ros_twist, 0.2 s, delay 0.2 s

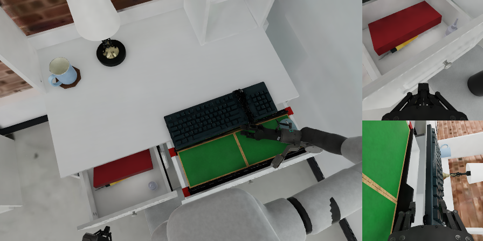R 297 -292 10, 52 83 -17, 23 6 97, 42. L 131 328 -51, 62 -45 -64, -59 -81 1, 0. Camera 105 44 1028, 30 -11 -95, -34 -94 0

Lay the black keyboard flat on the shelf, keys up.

right_twist: {linear: {x: 0.069, y: -0.023, z: -0.009}, angular: {x: -0.02, y: 0.01, z: -0.35}}
right_gripper: {position: 0.041}
left_twist: {linear: {x: 0.000, y: 0.000, z: 0.000}, angular: {x: 0.00, y: 0.00, z: 0.00}}
left_gripper: {position: 0.000}
